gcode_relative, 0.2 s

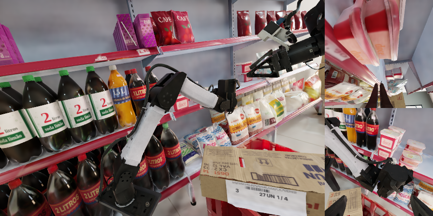R 338 -87 752, 22 93 -28, 97 -18 14, 91. L 555 66 613, 90 42 -5, 13 -16 98, 2. Camera -210 -28 813, 83 48 -28, 45 -88 -19

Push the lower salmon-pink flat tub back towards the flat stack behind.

T1 G91 G1 X0.0 Y0.0 Z0.0 A0.0 B0.0 C0.0 S91.8
T2 G91 G1 X-6.4 Y0.7 Z2.1 A6.9 B4.4 C-0.2 S2.3
